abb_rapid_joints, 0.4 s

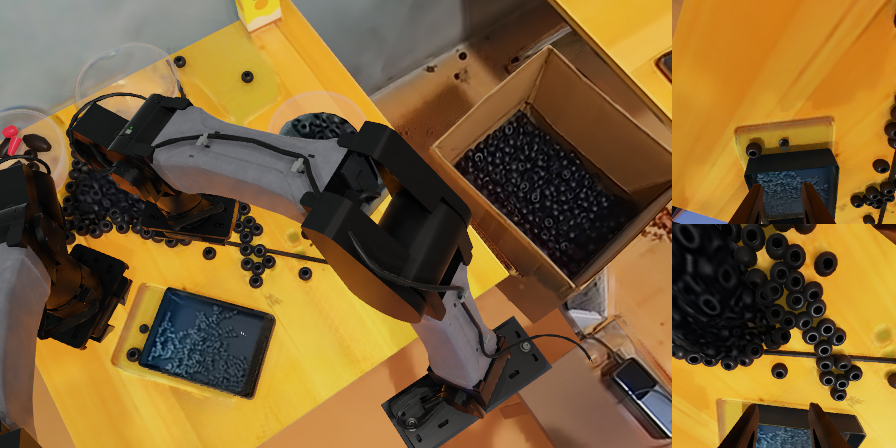R joints 29 113 90 -63 4 69, 337 -19 80, 6 -2 -100, -64 -77 -2, 38. L joints -13 100 73 -63 4 -48, 302 128 84, -2 -4 -100, 58 -81 3, 29. Camera 15 -12 810, 30 -19 -93, -54 -84 0
T_ROB_R: MoveAbsJ [29.0,113.2,89.5,-63.4,3.6,68.6], vmax, fine, tool0;
T_ROB_R: g_MoveTo 38.2;
T_ROB_L: MoveAbsJ [-12.5,100.0,72.9,-62.7,3.5,-48.0], vmax, fine, tool0;
T_ROB_L: g_MoveTo 29.5;

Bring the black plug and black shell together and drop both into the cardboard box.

T_ROB_R: MoveAbsJ [29.2,116.7,90.1,-61.9,1.4,73.9], vmax, fine, tool0;
T_ROB_L: MoveAbsJ [-12.3,103.9,71.5,-60.8,6.2,-52.9], vmax, fine, tool0;
T_ROB_L: g_MoveTo 29.3;
